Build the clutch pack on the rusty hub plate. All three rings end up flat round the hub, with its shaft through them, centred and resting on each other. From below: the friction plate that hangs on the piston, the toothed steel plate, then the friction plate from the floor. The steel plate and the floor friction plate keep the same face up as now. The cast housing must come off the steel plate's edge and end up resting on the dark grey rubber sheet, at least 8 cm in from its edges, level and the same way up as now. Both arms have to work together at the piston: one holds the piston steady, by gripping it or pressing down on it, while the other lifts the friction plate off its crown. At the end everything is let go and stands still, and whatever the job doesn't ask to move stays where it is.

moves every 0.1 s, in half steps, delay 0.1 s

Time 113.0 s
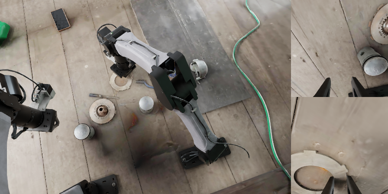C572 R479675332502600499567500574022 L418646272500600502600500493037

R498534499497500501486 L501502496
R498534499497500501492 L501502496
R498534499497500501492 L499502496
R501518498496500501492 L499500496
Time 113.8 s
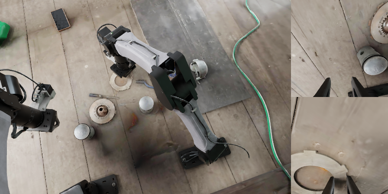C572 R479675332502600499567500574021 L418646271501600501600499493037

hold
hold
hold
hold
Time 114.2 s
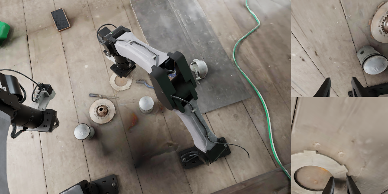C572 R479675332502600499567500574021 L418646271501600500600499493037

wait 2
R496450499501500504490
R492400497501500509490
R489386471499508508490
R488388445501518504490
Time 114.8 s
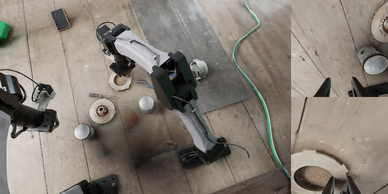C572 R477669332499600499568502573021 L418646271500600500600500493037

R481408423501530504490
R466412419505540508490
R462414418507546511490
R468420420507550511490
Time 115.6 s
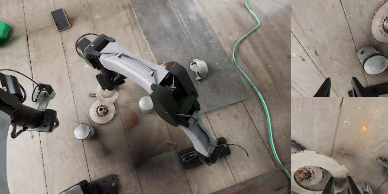C572 R469661309501600496588502547021 L418646271500600500600500493037

R490448424508548496490
R499452438506540496490
R506456449506542496490
R508456460508542496490
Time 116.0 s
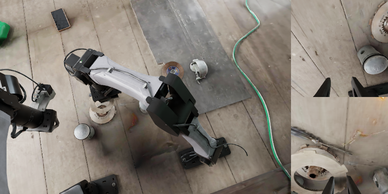C572 R465661296504600494596498528021 L418646271500600500600500493037

R508454467508538496490
R503458475510526502490
R504464484509518503490
R505470493511512504490
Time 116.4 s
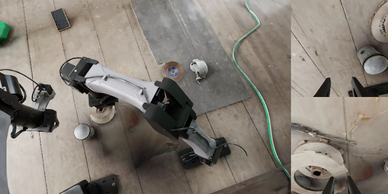C572 R464663292506600493598495517021 L418646271500600500600500493037

R499468502512508509490
R492468505513504511490
R487466506514502514490
R483466505514502514490
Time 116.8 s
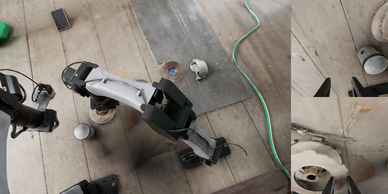C572 R465666290507599493599494514021 L418646271500600500600500493037

R487462506514502514490
R489456507512500513490
R492454510513500511490
R494452511513500511490
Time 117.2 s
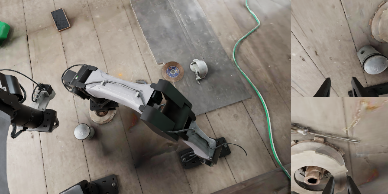C572 R464667290507600493599494514021 L418646271500600500600500493037

R494452511513500511490
R494452511513500511490
R495452509513500511490
R495452509511500510490
R495454509512500509490
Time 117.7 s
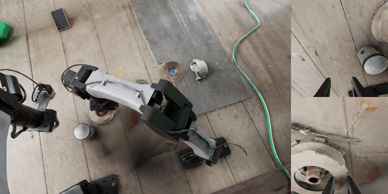C572 R464666290505600494599496514021 L418646271500600500600500493037

R497460509510500508490
R497462509510500508490
R497462509510500508490
R497462509510500508490
R497462509510500508490
R497462509510500508490
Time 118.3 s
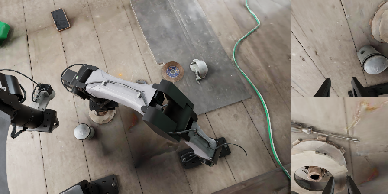C572 R464664290504600495599497514021 L418646271500600500600500493037

R497466509511500506490
R499480508508500503490
R501494504
R501504503
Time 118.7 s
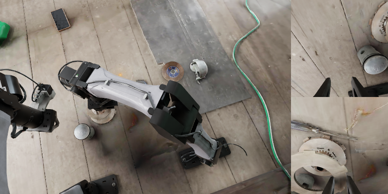C572 R463660291501600499599499514021 L418646271500600500600500493037

R499504502
R499504502
R499504502
R501504503
R501504503
R499504502
R499504502
R499504502
R499504502
R502532501498502495490
R504558499497502490490
R504560499497502490490
R508566496497500490490
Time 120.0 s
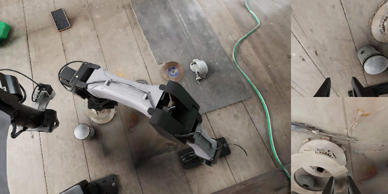C572 R463661291501600499599499513021 L418646271500600500600500493037

R506570496497500490490
R504572495496500492490
R503570497496500492490
R503566497496500492490
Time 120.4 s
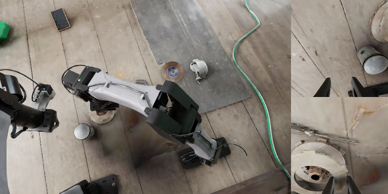C572 R464666291502600499599498513021 L418646271500600500600500493037

R503562497496500492490
R506560496496500492490
R506558496496500492490
R503536497497500497490
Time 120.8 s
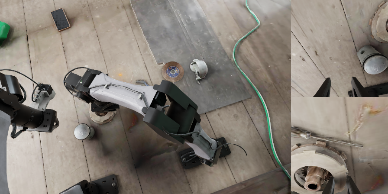C572 R464669290502600499599498513021 L418646271500600500600500493037

R498512499500500500490
R499510497
R501510498
R501512498
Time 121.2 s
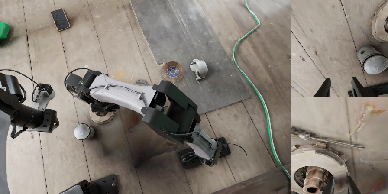C572 R463670290501600500599499513021 L418646271500600500600500493037

R501512498
R503512499
R503510499
R503510499
R503510499
R503512499
R503512499
R503510499
R503510499
R503510499
R503510499498500499514
R503510499498500499507
R503510499
R505510498
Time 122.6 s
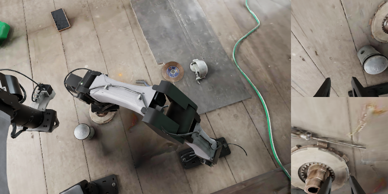C572 R463670291501600500599499513029 L418646271500600500600500493037

R505510498
R503508497
R501506498
R501506498
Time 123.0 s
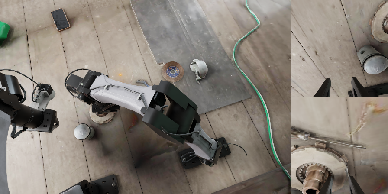C572 R463671290501600500599499513029 L418646271500600500600500493037

R503506499
R505484498
R508462496497498497500
R508438496
R506418496
R523396489496500499516
R546382479495500496516
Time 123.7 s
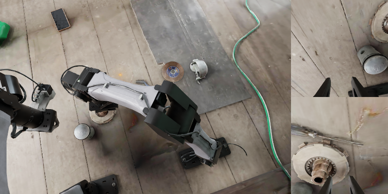C572 R463661291500600500599500513039 L418646271500600500600500493037

R564386470495500496535
R569398468497500497526
R556434476497500497514
R543472482496500492500
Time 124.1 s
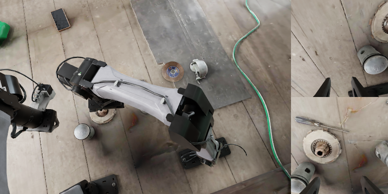C572 R468646288497600502599503513069 L418646271500600500600500493037

R530500488493500489500
R524510492493500489500
R522508493495500490500
R519506494495500490500
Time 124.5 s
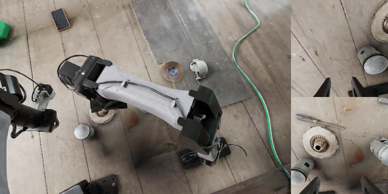C572 R470645287497600501599502513069 L418646271500600500600500493037

R519506494495500492500
R519506494495500492500
R517506495495500492500
R517506495495500492500
R517506495495500492500
R517506495495500492500
R517506495495500492500
R515504495496500492500
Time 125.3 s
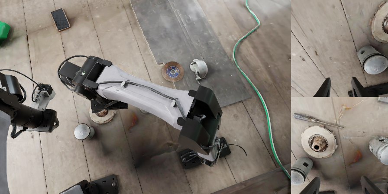C572 R471645287499600501599501513069 L418646271500600500600500493037

R510504495498500495500
R505504498
R503504499
R503504499
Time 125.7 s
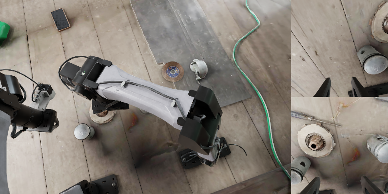C572 R472645286500600500599500513069 L418646271500600500600500493037

R503504499
R504504501
R504504501
R503504499
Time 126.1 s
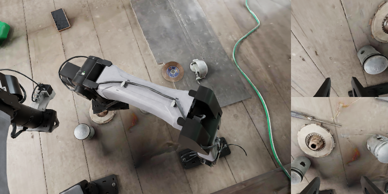C572 R472645286500600500599500513069 L418646271500600500600500493037

R503504499
R503504499
R502504501
R503504499
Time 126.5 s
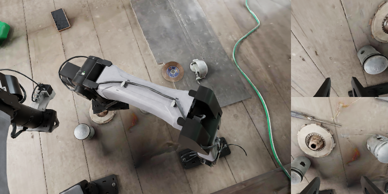C572 R472645286500600500599500513069 L418646271500600500600500493037

R503504499
R503504499
R502504501
R502504501
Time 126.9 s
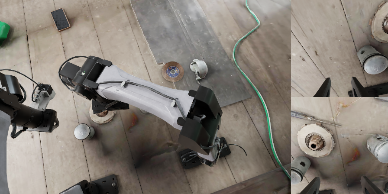C572 R472645286500600500599500513069 L418646271500600500600500493037

R502504501
R503504499
R503504499
R503504499
R502504501
done
